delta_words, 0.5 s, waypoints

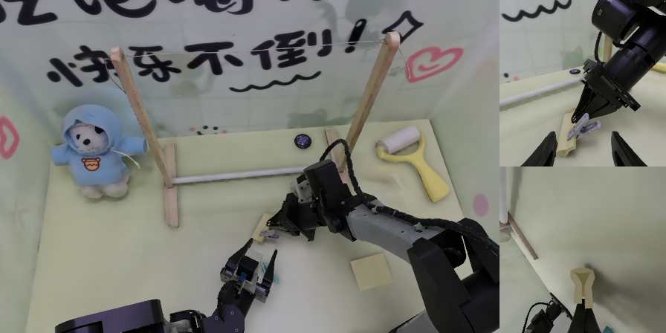R 42 822 252, -73 68 4, 64 70 -33, 1. L 17 768 179, 44 10 89, 90 0 -44, 53. Camera 852, -1 90 43, 100 1 0

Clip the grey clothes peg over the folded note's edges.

R left 5 down 6 tipaway 1 ccw 1 tipleft 3 close 1 L right 0 tipaway 0 open 1
